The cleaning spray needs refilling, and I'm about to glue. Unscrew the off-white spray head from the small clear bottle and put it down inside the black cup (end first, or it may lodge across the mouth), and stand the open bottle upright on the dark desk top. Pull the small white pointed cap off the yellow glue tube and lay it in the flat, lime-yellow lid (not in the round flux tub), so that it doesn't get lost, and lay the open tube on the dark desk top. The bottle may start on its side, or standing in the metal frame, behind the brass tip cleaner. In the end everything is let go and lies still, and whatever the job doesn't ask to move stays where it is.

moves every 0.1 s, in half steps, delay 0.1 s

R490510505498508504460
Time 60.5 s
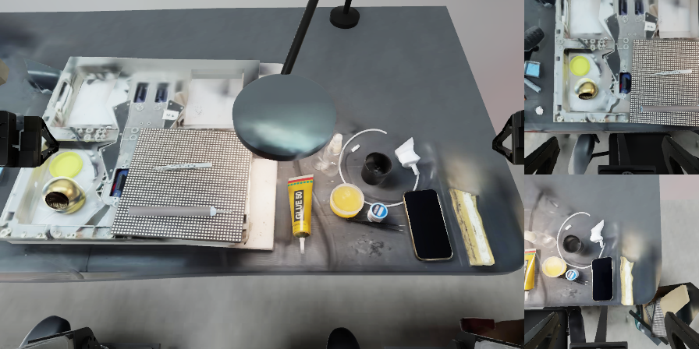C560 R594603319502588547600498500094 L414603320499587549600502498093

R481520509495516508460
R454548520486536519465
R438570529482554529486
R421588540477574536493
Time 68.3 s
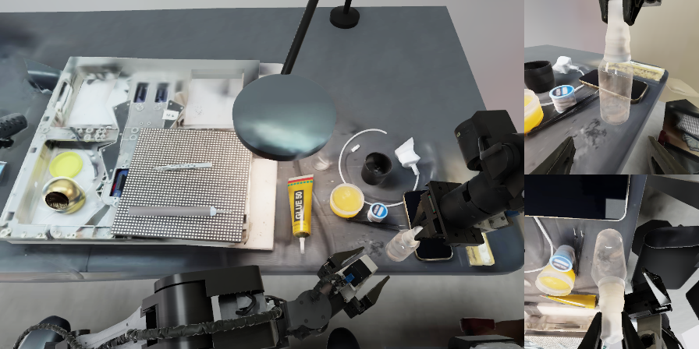C560 R566646303472596499508502400018 L554669297582506557557501418066

L510486495505502492500
L508488497505502492500
L508488497505502492500
L508488499505502492500
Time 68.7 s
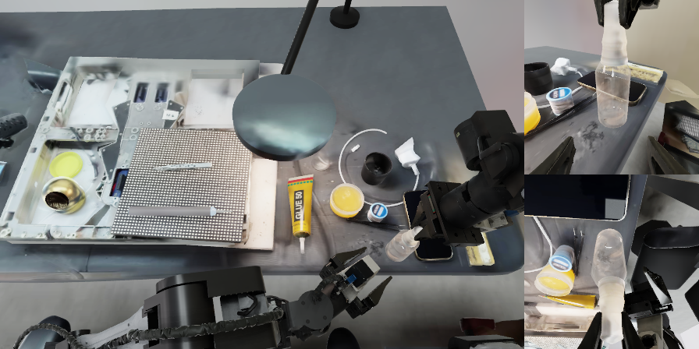C560 R566646303472596498509501400018 L555668297582504556556501417066

L506488498504502494500
L504490496
L502494498
hold
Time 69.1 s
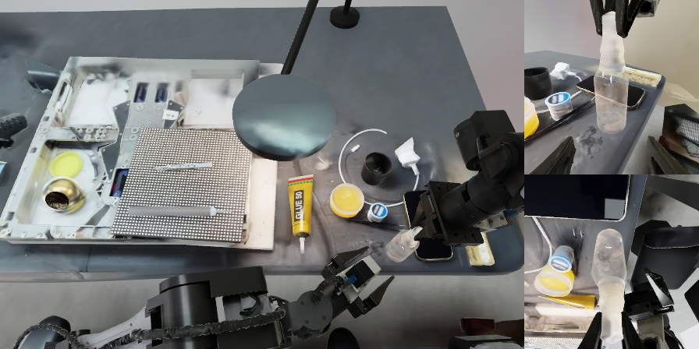C560 R566646303472596498509501400018 L556667297583501556556501417066

hold
hold
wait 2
L511502509
L523502516
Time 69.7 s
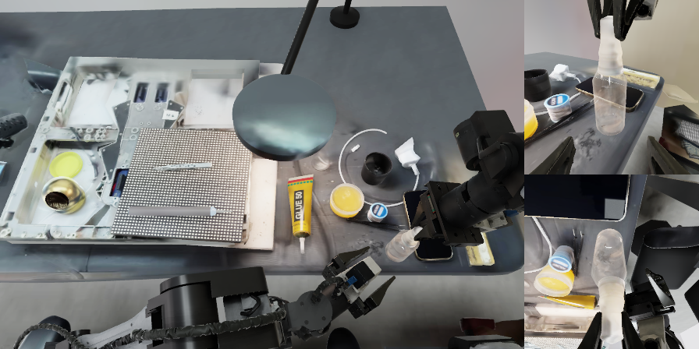C560 R566646303472596498509501400018 L556666297583500555555501417066

L546504534
L559510545
L556518551497498508500
L544526550497498512500
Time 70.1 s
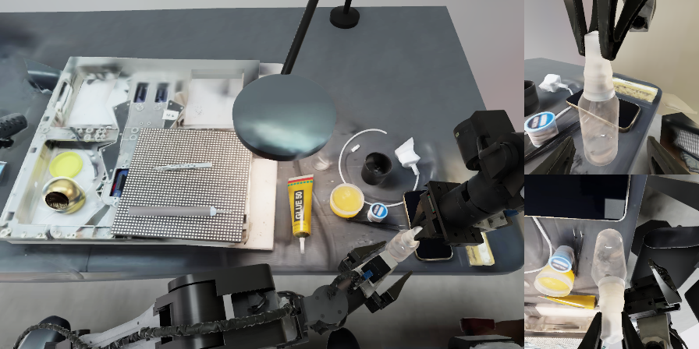C560 R566646303472596498509501400018 L566663301584496555555499416066

L526530532497498514500
L512530521497500514500
L503526512497498512500
L499520512497498508500
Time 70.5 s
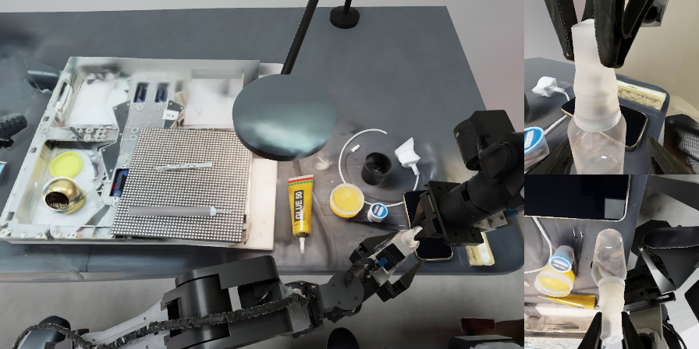C560 R566646303472596498509501400018 L570665304584498555555500416066

L497518514498498506500
L497516514498498506500
L497512512498498506500
L497510512
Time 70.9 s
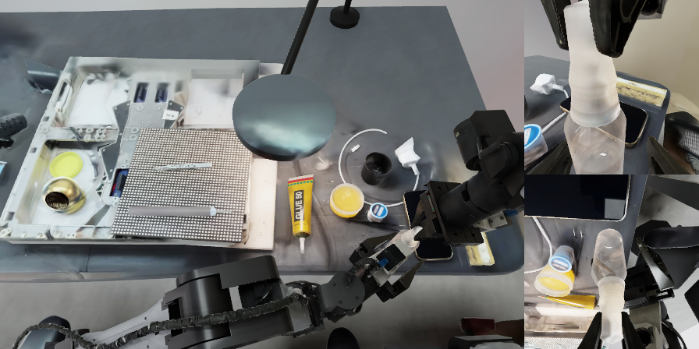C560 R566646303472596498509501400018 L570666304584500555555500416066

L497506508
hold
hold
hold
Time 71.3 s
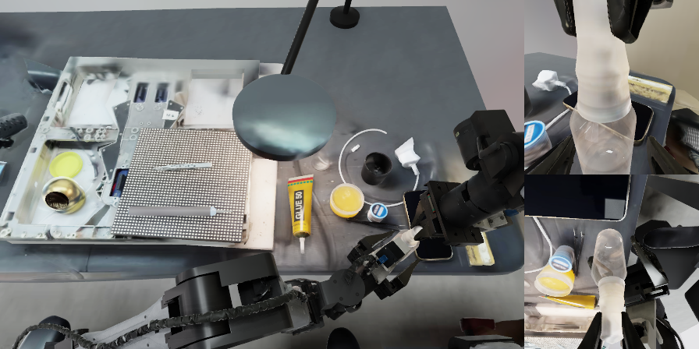C560 R566646303472596498509501400018 L569668305583502555555501417066

hold
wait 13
L500498500500500500460
L498496502500500498460
L498496504500500498460
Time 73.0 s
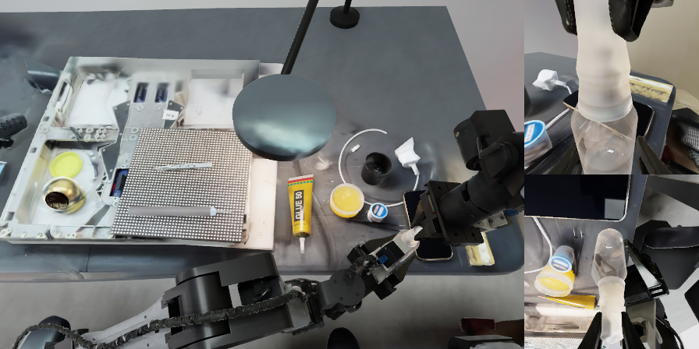C560 R566646303473596498509500400018 L569668306583502556556501417041

L498496502500500498460
R500500502500488502490 L498496502500500498460
R500500502500476502490 L498496502500500498460
R500500502500436500490
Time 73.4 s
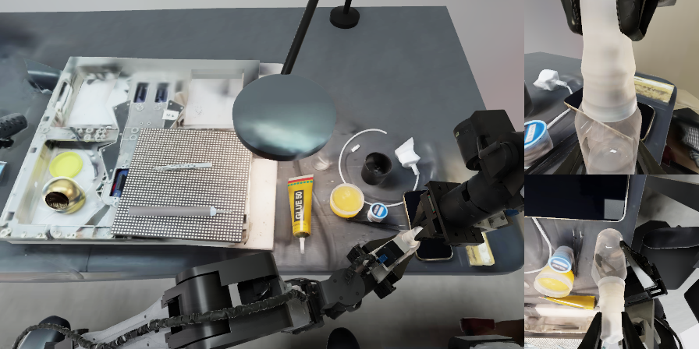C560 R566646303473596497511500401018 L569668306583502556556501417041

R500500498502402500490
R500498496502374500490 L500498496
R502498494502360500490 L500498494
R503498492502350500490 L500498494
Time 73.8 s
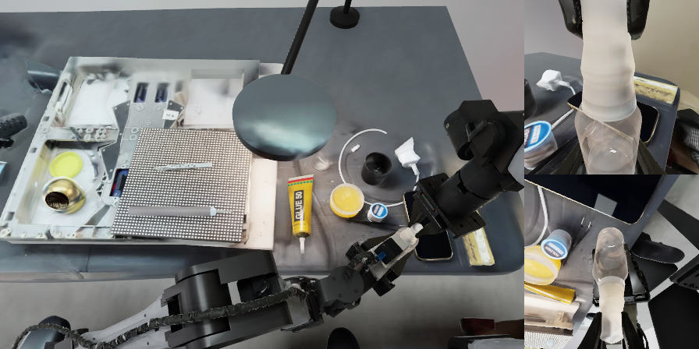C560 R566646304477596484556500417018 L569667307582501557557501418041

R505498490502348500490 L500500496
R507496489502346500490 L500500494
R507496490500346502490 L500500494
R507494492498346500490 L500500494
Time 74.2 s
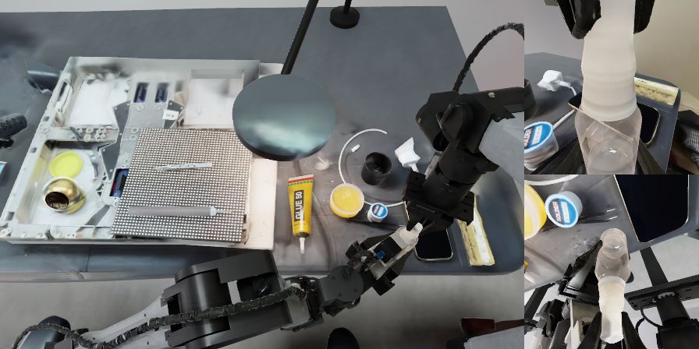C560 R566645304494597475597500476018 L568667307582501557557500418041

R507494492496348500490 L500502494
R505488492496370500490 L500502496
R506482494494392502490 L502500496
R504468496502430506490
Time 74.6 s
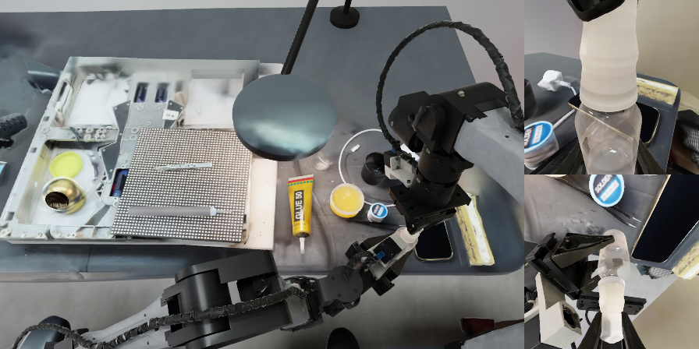C560 R566644304512597477591499541018 L568667307582501557557500418041

R502460496511458509490
R502460496519478514490
R500462498525486516490
R500476500519492512490
